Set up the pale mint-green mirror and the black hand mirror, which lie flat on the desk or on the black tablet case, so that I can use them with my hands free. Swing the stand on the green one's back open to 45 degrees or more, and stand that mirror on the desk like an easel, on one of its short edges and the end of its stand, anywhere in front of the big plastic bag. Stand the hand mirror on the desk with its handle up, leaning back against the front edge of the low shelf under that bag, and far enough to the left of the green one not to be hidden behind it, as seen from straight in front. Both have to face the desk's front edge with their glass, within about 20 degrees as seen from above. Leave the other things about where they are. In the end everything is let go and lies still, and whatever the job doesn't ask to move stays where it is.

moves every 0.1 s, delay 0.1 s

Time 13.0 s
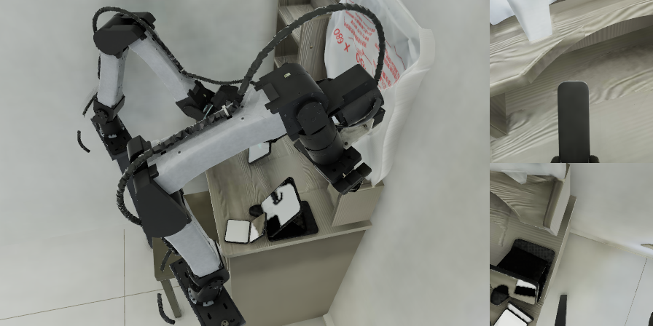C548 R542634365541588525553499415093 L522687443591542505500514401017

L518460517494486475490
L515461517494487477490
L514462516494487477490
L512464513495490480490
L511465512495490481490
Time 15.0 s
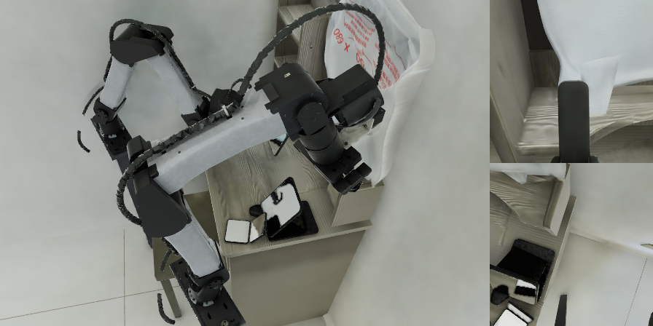C548 R542634365541588525553499415093 L528677450597511523523501403017

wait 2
L500503499
L500503499
L500503500
L500502500
L500502500
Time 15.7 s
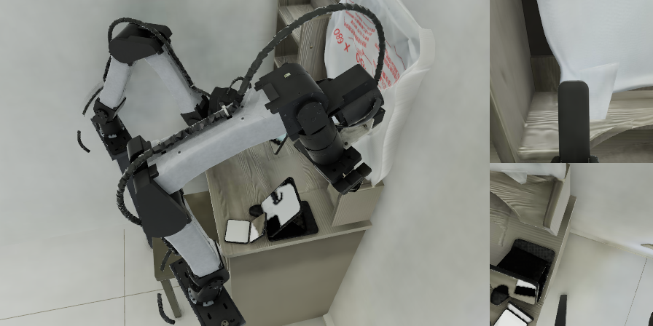C548 R542634365541588525553499415093 L528676450597511523523501403017

hold
hold
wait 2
L510502501
L518504502
L517505502
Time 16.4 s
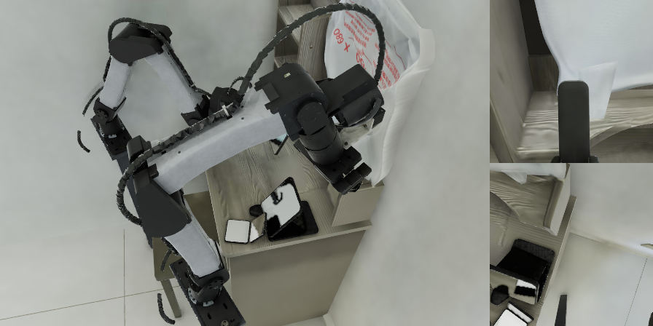C548 R542634365541588525553499415093 L530673450597509522522500402017

L516518505
L513531506502499505490
L514533504502499505490
L513529504502500505490
L510524504502500504490
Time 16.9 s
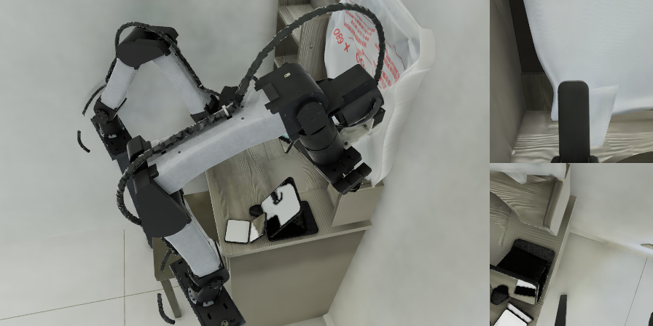C548 R542634365541588525553499415093 L536675450597508522522499403017

L508523504502500504490
L506525504502499504490
L505528503502500504490
L504528503502500504490
L503524503502500503490
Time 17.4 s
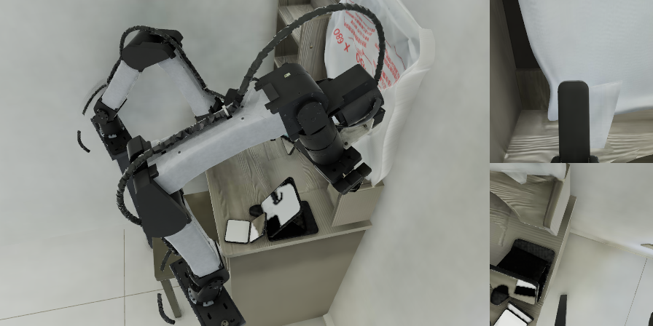C548 R542634365541588525553499415093 L538678451597509522522500402017

L503519503
L502515503
L502514503
L502514504
L502514504
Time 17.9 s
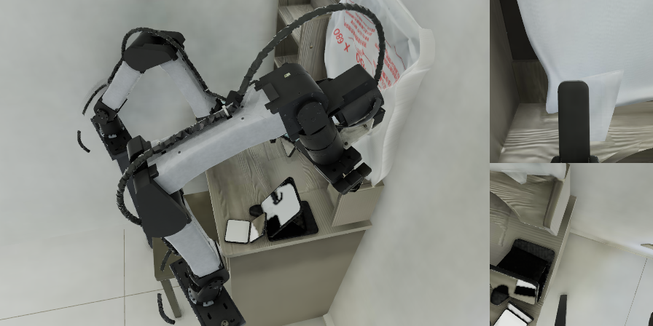C548 R542634365541588525553499415093 L538679451597510522522500402017

L501513503
L500508502
hold
hold
hold
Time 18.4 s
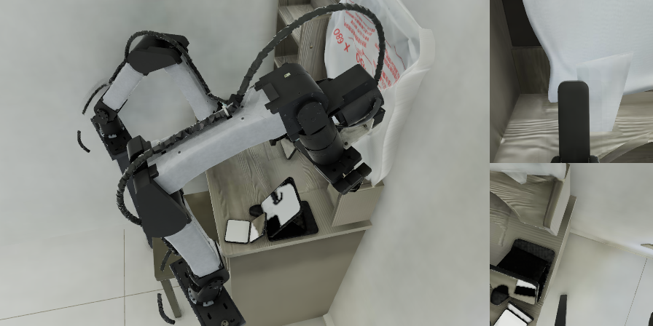C548 R542634365541588525553499415093 L538682452597511522522501402017

hold
L500501500500500501522
L500501500500500501522
L500501500500500501519
hold
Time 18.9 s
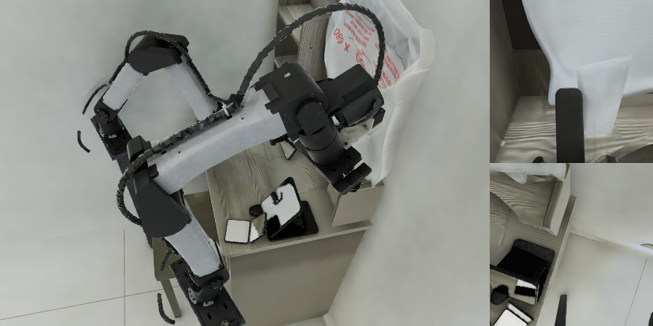C548 R542634365541588525553499415093 L538682452597510522522501402037

hold
hold
hold
hold
hold
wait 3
